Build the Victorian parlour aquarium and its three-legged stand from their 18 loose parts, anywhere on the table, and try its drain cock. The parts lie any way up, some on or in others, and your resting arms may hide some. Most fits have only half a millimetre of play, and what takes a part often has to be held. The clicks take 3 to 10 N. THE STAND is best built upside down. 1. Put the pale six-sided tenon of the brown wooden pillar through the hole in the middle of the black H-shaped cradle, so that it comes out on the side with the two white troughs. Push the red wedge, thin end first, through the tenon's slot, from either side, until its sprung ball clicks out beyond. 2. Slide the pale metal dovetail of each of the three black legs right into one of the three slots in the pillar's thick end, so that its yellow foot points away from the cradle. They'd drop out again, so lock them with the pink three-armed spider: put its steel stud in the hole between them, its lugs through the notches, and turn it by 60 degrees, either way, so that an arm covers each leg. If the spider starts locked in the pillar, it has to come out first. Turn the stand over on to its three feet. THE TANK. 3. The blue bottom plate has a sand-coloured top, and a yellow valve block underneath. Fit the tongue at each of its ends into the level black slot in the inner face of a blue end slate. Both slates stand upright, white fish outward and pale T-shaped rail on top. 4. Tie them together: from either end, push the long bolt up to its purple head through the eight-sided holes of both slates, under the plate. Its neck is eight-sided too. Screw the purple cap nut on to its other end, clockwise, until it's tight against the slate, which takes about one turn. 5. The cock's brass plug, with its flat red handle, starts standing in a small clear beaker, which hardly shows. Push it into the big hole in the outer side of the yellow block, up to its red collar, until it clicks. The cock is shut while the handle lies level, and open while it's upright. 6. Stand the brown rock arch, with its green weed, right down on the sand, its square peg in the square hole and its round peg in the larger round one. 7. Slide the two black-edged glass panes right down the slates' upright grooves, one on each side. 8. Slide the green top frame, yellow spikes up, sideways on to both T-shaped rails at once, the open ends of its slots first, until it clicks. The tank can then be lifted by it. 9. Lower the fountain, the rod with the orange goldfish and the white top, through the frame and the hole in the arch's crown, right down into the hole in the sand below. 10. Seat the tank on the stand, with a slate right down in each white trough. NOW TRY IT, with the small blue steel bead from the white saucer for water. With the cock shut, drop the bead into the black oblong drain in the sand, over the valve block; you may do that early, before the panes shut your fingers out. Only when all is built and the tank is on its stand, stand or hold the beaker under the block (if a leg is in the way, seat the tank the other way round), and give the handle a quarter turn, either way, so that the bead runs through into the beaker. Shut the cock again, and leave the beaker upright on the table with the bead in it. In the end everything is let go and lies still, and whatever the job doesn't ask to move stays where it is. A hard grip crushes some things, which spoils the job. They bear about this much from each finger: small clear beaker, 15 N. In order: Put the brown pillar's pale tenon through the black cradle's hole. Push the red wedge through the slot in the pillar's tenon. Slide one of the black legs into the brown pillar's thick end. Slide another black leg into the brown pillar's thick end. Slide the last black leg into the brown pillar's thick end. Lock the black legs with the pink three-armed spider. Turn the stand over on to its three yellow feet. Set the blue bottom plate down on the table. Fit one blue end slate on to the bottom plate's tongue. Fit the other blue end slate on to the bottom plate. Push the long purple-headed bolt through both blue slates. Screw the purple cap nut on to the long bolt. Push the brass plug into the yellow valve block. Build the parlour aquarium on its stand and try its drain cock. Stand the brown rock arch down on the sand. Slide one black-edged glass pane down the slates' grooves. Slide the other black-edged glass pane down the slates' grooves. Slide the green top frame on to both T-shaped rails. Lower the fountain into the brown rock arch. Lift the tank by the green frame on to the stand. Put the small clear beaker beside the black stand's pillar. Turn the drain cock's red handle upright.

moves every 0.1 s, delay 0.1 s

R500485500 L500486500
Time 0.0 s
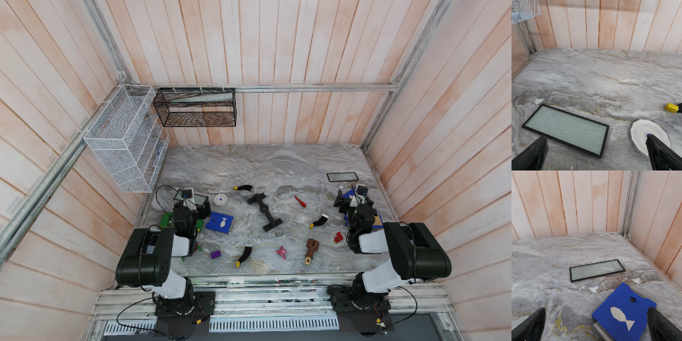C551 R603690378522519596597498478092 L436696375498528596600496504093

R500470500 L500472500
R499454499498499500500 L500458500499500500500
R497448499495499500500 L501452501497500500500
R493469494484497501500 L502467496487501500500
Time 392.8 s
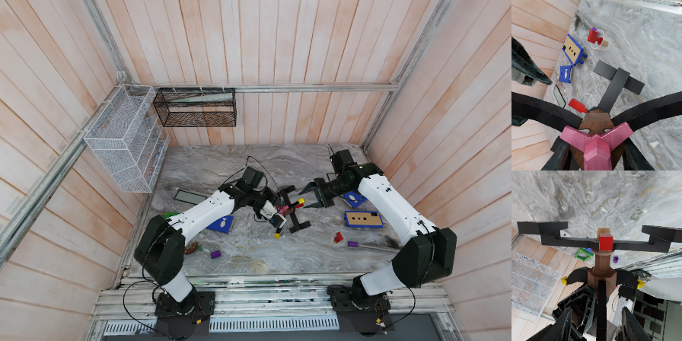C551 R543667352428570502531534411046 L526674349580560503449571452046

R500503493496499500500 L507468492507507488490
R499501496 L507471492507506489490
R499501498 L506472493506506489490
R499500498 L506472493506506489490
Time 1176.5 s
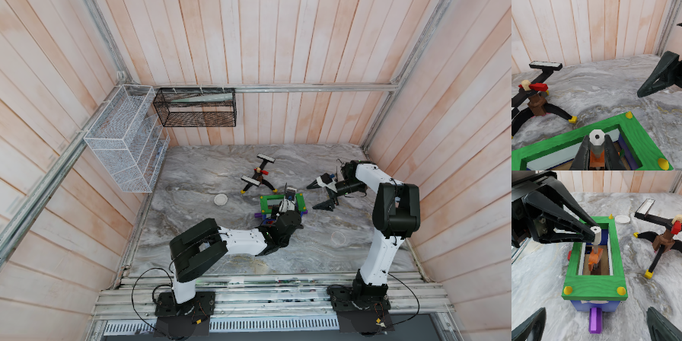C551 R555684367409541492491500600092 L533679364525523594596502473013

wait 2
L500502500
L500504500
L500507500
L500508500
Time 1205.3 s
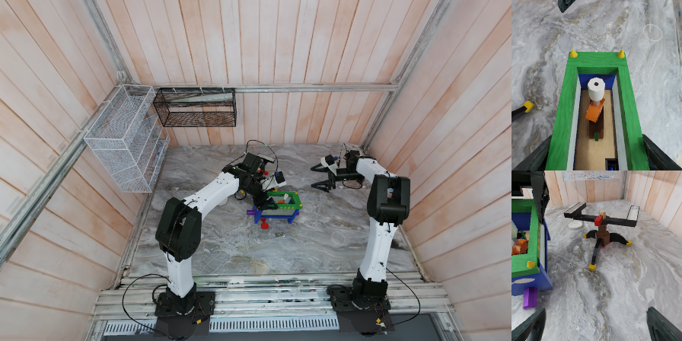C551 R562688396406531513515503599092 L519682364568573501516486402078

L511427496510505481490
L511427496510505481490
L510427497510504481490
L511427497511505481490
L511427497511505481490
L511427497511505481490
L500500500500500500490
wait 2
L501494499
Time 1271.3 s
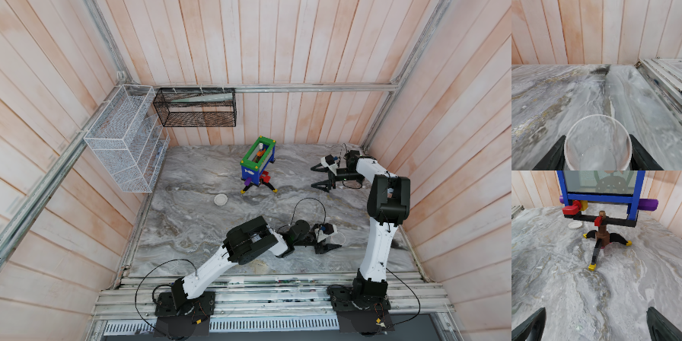C551 R562688396406531513515503599092 L584709334599512503503501400056

hold
hold
L500501500500500500495
L500501500500500501495
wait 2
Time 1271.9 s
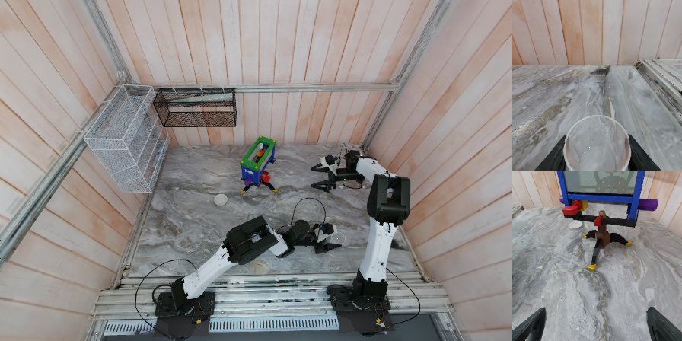C551 R562688396406531513515503599092 L584708334599511503503501400052

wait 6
L499493500
L499484500
L493475501
L487466502
L478460506500498499500
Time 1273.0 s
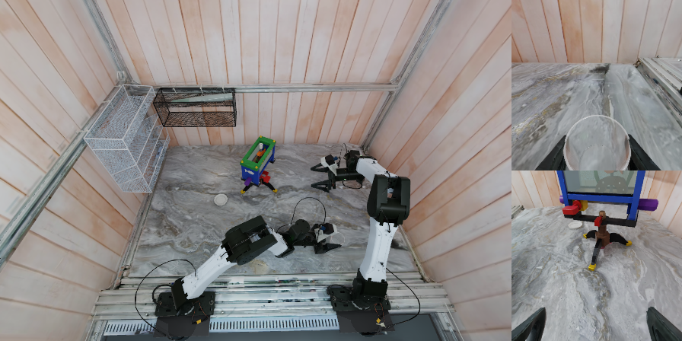C551 R562688396406531513515503599092 L582708333599515503503499400052

L471455511501495497500
L465461516501488497500
L463469519501481498500
L464476520500476497500
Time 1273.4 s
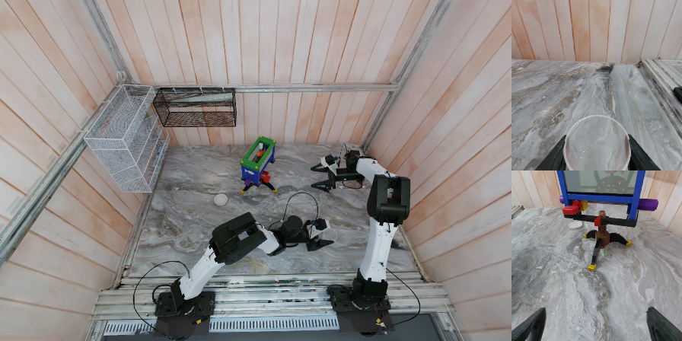C551 R562688396406531513515503599092 L573702336598518509510498400052

L465476523501474496500
L466474526502472495500
L466470527502471494500
L466468527503471492500
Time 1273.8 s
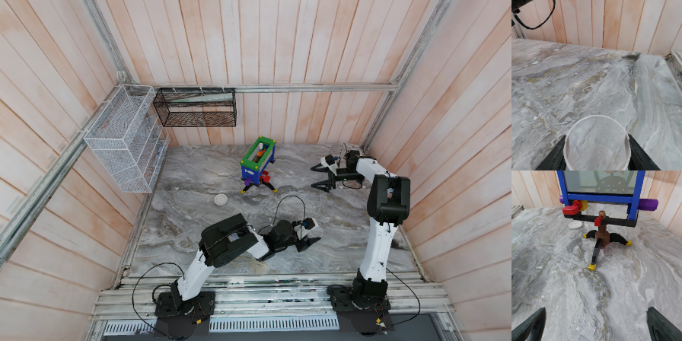C551 R562688396406531513515503599092 L560704341592525532533499406052

L465469526503471492500
L465472524503471492500
L464473523503470493500
L463473523503470492500
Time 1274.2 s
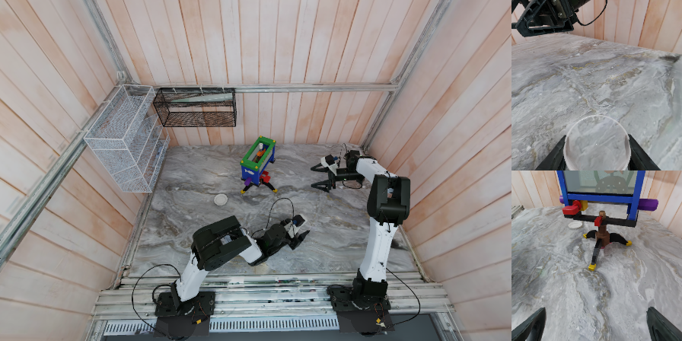C551 R562688396406531513515503599092 L547703347577526558560501420052

L462473523504470492500
L460474523504470492500
L460476522504470492500
L459477521504470492500
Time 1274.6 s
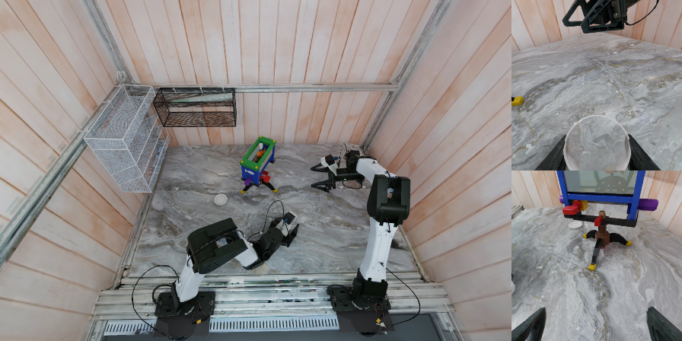C551 R562688396406531513515503599092 L537702352561525575577504436052

L459478521505470492500
L457479520505470493500
L457480519505470493500
L455481519506470493500
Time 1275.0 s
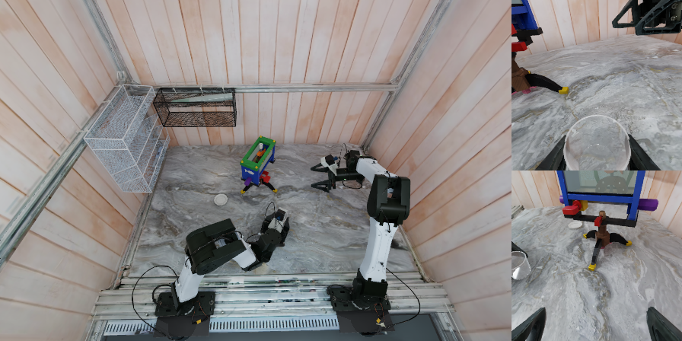C551 R562688396406531513515503599092 L525700358536521591592506462052

L454483519506470494500
L453485519506470494500
L452488520506469495500
L464490515505477495500
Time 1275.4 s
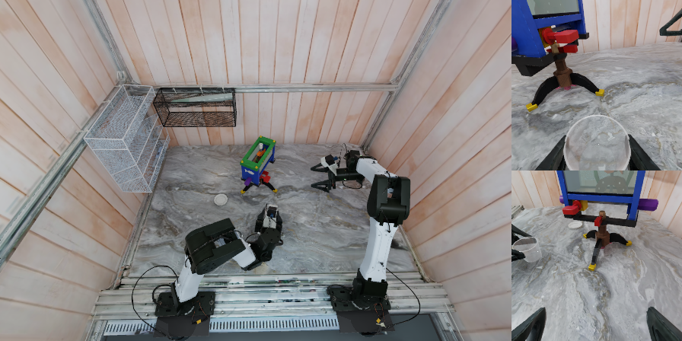C551 R562688396406531513515503599092 L513698363511517598599506488052

L473495516505481496500
L481500517504486496500
L486502516503489496500
L490502515503492496500
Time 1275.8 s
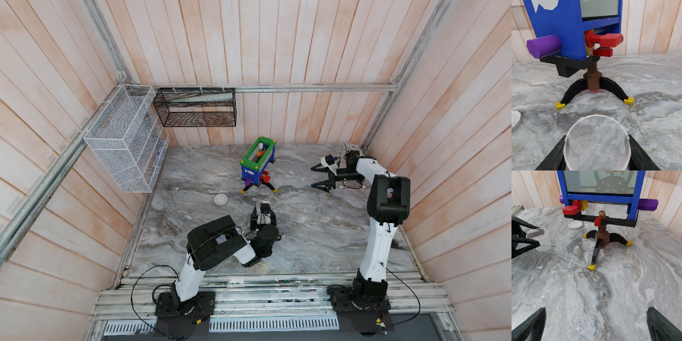C551 R562688396406531513515503599092 L506699367496514599600506503052

L494501514503495496500
L497502514503496496500
L498500510502497497500
L500499509502498497500
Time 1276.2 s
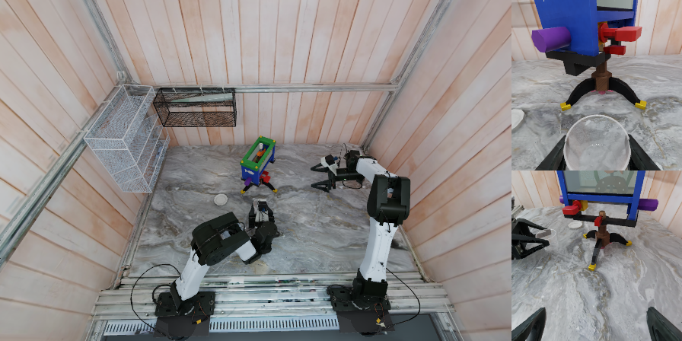C551 R562688396406531513515503599092 L504701371492513599600505507052

L501499509502499497500
L501501510
L501503511
L502503511
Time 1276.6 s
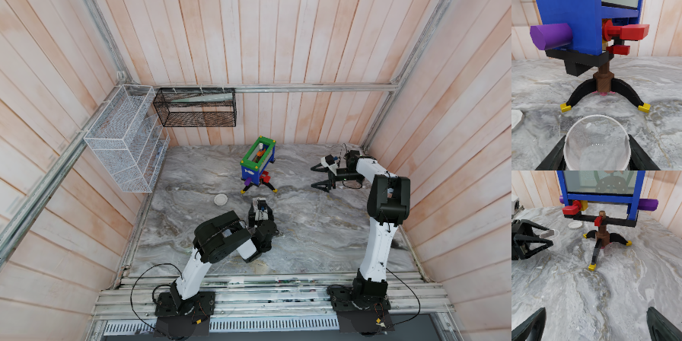C551 R562688396406531513515503599092 L504702372491512599600504508052

L502501509
L503499506
L503497504
L503497503
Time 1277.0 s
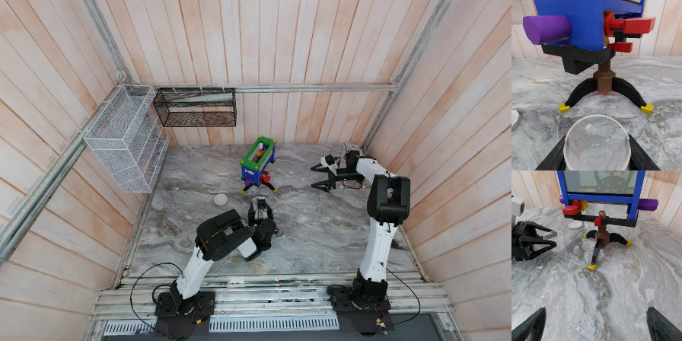C551 R562688396406531513515503599092 L503703374491512599600503508052

L503497503
L503497503
L503497503
L503497503
L503497503
L502498503
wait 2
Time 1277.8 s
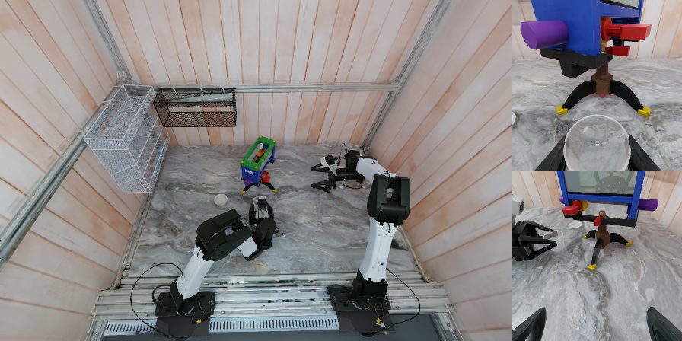C551 R562688396406531513515503599092 L504702374492511599600502508052

hold
hold
L499502507
L498503513
L498505518
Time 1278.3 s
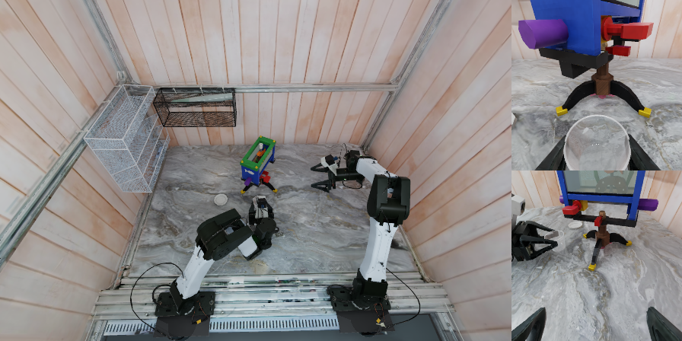C551 R562688396406531513515503599092 L504703376492511599600502508052

L498505519
L499505519
L500504518
L500504518
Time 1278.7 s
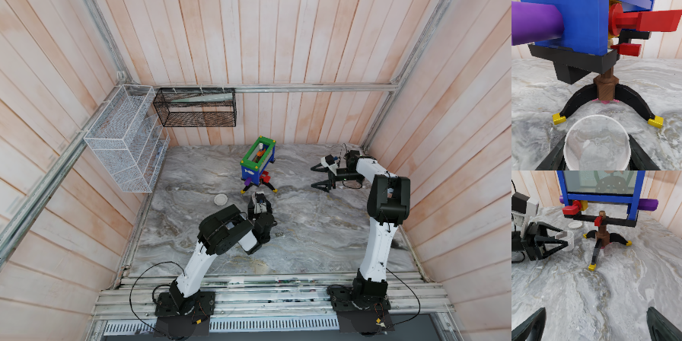C551 R562688396406531513515503599092 L502705383491512599600502509052

L501504518
L501504515
L501503512
L501503510500501501500
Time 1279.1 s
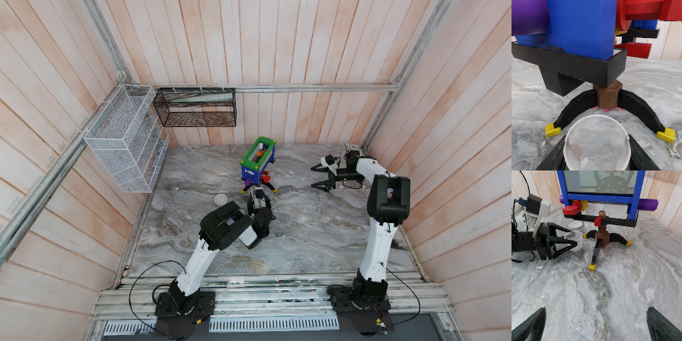C551 R562688396406531513515503599092 L502706388491511599600502509052

L502502509
L502502509
L501502509
L500502506
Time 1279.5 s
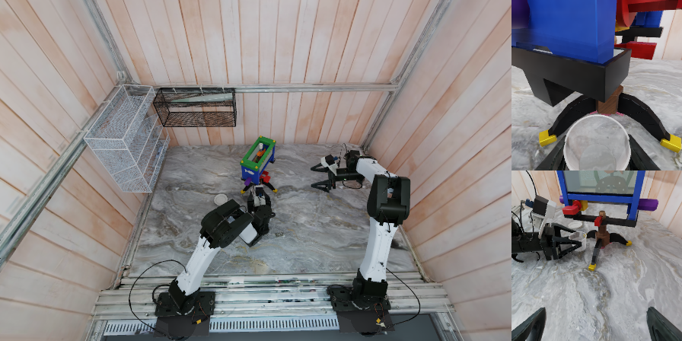C551 R562688396406531513515503599092 L502706391491511599600502509052

L500503505
L501504504
L501505505
L501505504
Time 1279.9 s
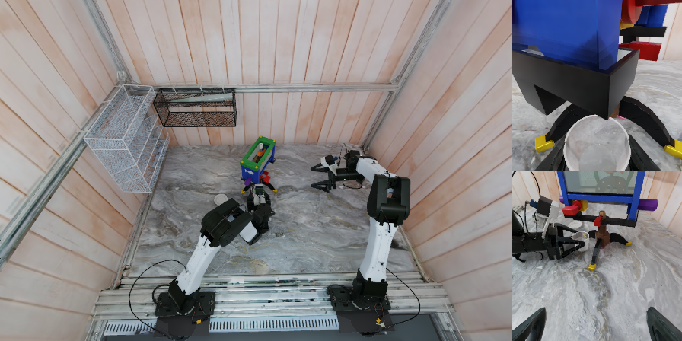C551 R562688396406531513515503599092 L502707393491511599600502509052

L500504503
L501502501
hold
hold
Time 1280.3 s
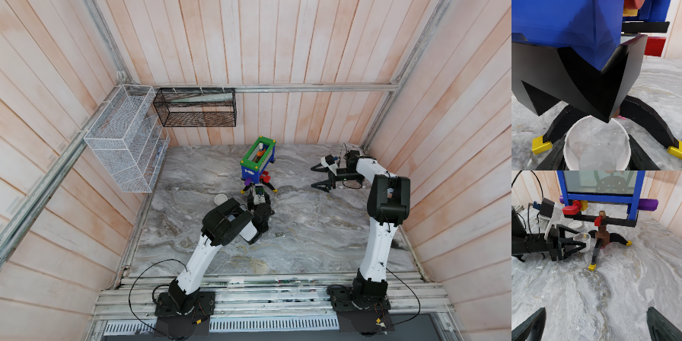C551 R562688396406531513515503599092 L502708394491511599600502509052

hold
L502502500
L502502500
L502502500
L502502499
L502502499
L501502499
L501502499
hold
hold
L501501499
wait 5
L500501499500500500524
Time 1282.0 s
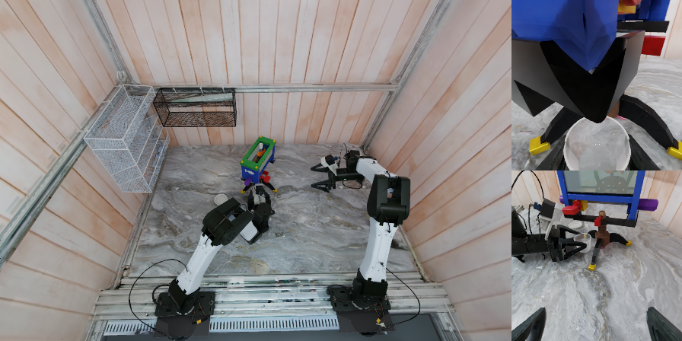C551 R562688396406531513515503599092 L502708394491511599600502509052

L500501500500500500524
L500501500500500500514
hold
hold
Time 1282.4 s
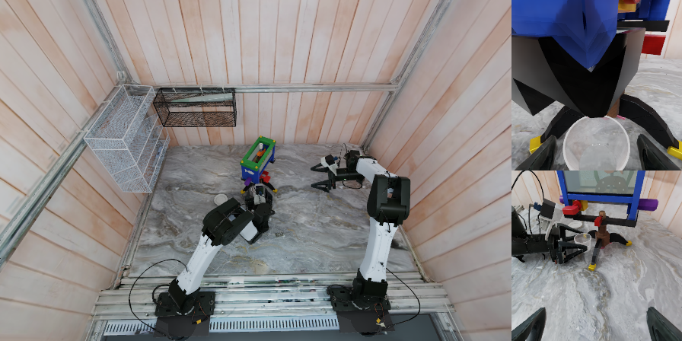C551 R562688396406531513515503599092 L502709394491511599600502509076

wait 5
R494500498493503499495 L500499496
R487499495486506498495 L501498492
R482497493480510497491 L500497488
R479491494479512496494 L499496483
R479487497480514497492 L499494476
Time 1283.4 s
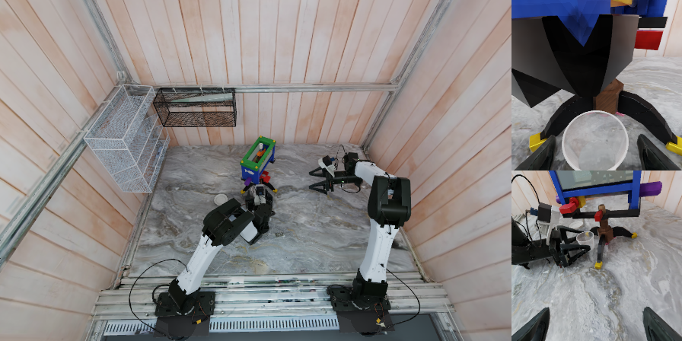C551 R558689392407534513521522595082 L503710392492513599600504508076

R481489500481516498494 L499488473
R483493502480518499491 L500485467
R482494503481519501494 L500482462
R484492505484518502492 L499477459501497498500
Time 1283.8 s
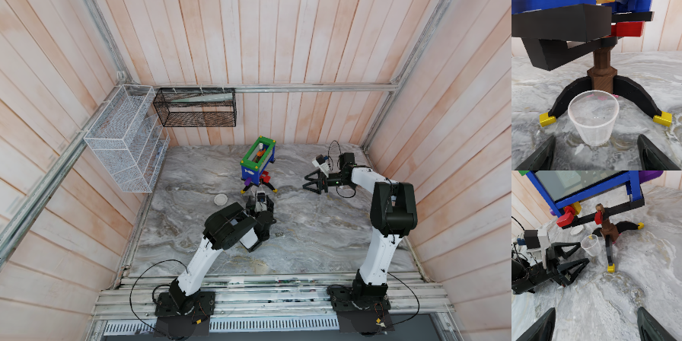C551 R552688389409538517534543584071 L504710383493513599600506506076

R486490507488516503495 L498474457502496497500
R489487509491515503500 L496472457502496496500
R493488510495512502500 L494479469501495496500
R490487507494513504494 L492485475500495498500
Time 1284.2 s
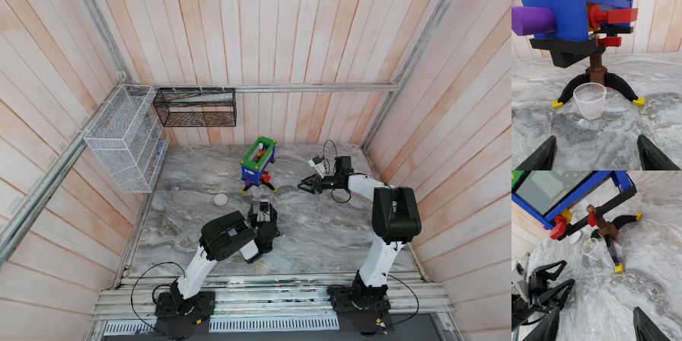C551 R548689388411539522542556571067 L507704371495512599600505505076

R487487505492515506494 L491488479500495498500
R483487502490516509492 L490492483500496499500
R482483504490517511495 L491493489500497499500
R483480508491518514493 L492494495500497499500
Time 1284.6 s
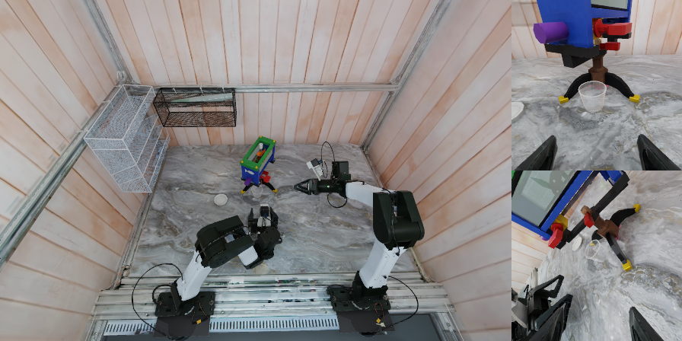C551 R543690385411537527546571553057 L507702365493512599600504506076

R484478509491518515495 L492494497500497499500
R484476509492518517493 L492494497500497499500
R484474509492517518495 L492493497501497499500
R485472509493516520493 L493493497501497499500
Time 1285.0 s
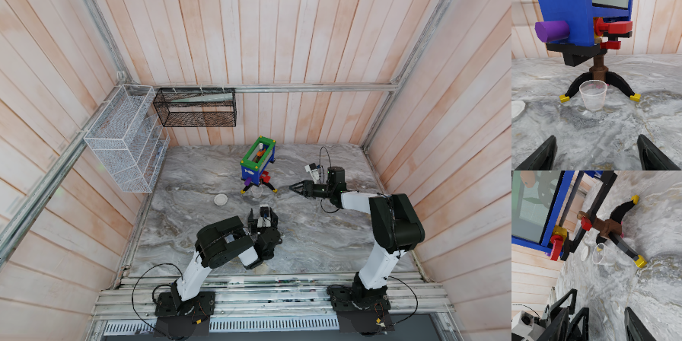C551 R538691383411532534542585530048 L506702365493512599600504507076

R485471509494515521495 L493493497501497499500
R486471508495514523494 L493493497
R486473507494513523500 L494493497
R486476507493511524493 L494493497
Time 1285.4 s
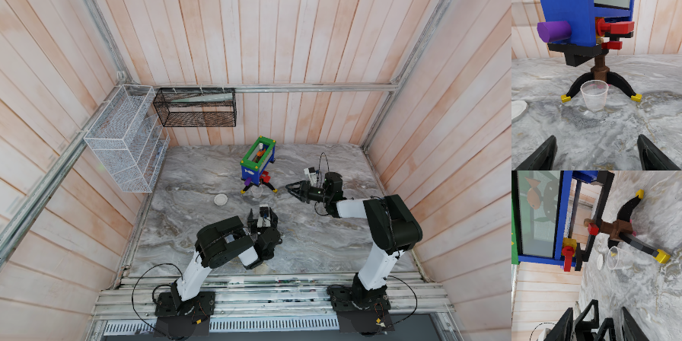C551 R533687381411521540528595513041 L506702365492512599600504508076

R486479507492510525495 L494493497
R484480508494508522495 L495493497
R484480509497507519500 L494493497
R486478511501506516500 L495494497
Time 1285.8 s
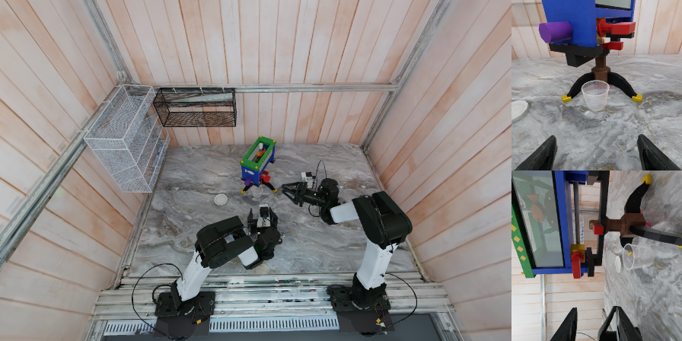C551 R527687381410511542510599496034 L505702365491511599600504508076

R489479512504506512500 L496494497
R491479514506506508500 L496495497
R492478515509506506500 L496495497
R492479515510505505500 L496495497
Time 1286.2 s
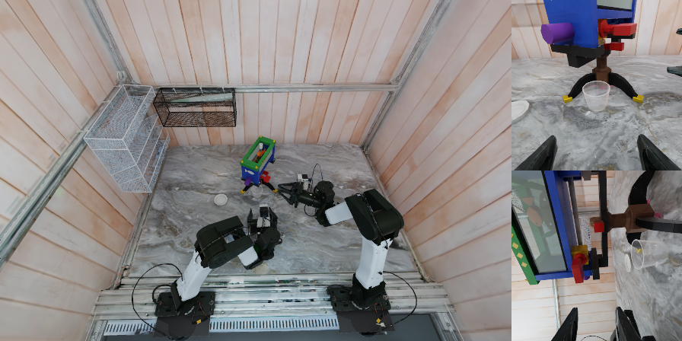C551 R524687381410507543504600492034 L505702365491511599600504509076

R492483514509505504500 L496495497
R493485513508504503500 L497495497
R495485511508504503500 L498495498
R497486510508504503500 L499497499
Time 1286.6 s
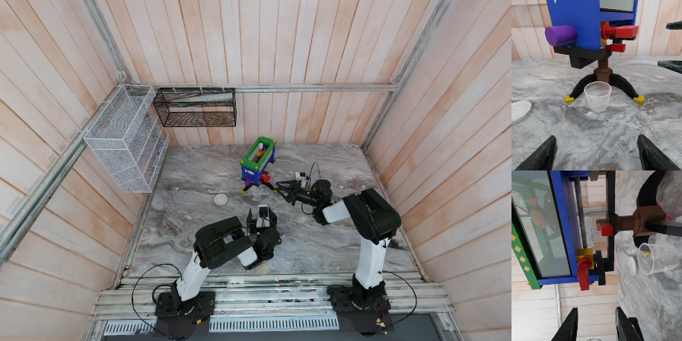C551 R522685383410505543502600493034 L505701365491511599600504509076

R499489509507504503500
R499489509507504502500
R499488509508504502500
R499487508508504502500
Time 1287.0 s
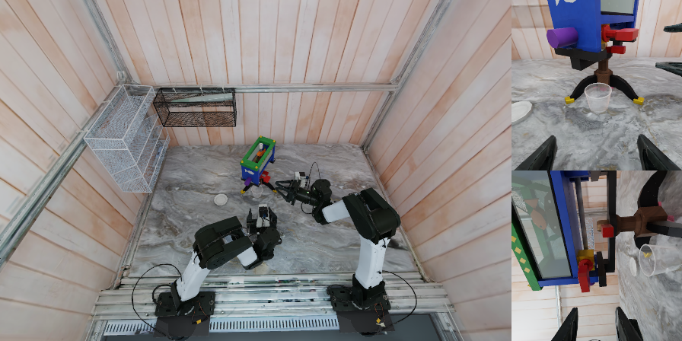C551 R522685383410505543502600493034 L505700365490511599600503509076

R499487508508504502500
R499487509508504502500
R499487508508504502500
R499487508508504502500
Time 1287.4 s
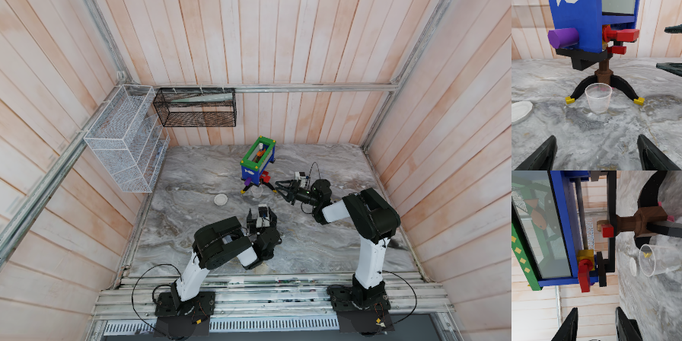C551 R522685383410505543502600493034 L505700364490511599599503510076

R499487508508504502500
R499487508508504502500
R499487508508504502500
R499487507508504502500
R499490506507503502500
